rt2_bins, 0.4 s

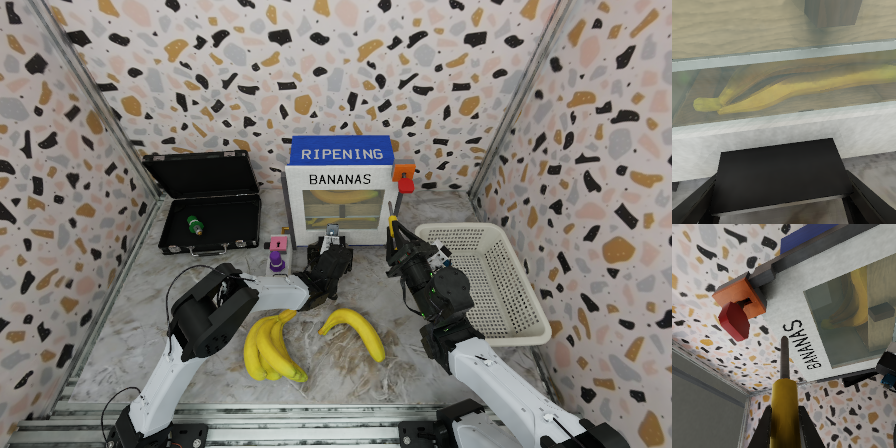R 347 -193 289, 94 32 13, -1 42 -91, 19. L 469 -61 56, 92 -8 -37, -10 -99 -2, 82. Camera -60 -57 795, 64 -2 -77, -1 -100 1

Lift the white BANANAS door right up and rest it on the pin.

0 128 128 128 128 128 128 255 127 128 125 129 130 128 145
